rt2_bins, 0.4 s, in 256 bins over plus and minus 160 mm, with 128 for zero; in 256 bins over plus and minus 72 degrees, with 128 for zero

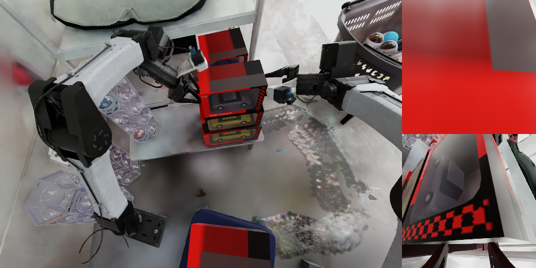R 493 -6 435, 14 92 -36, 61 20 76, 50. L 418 189 435, 4 -70 -71, -90 -33 28, 50. Camera 95 24 916, 36 22 -90, 26 -96 -13

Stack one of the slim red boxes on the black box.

0 132 125 126 127 128 126 119 127 132 126 130 129 129 121
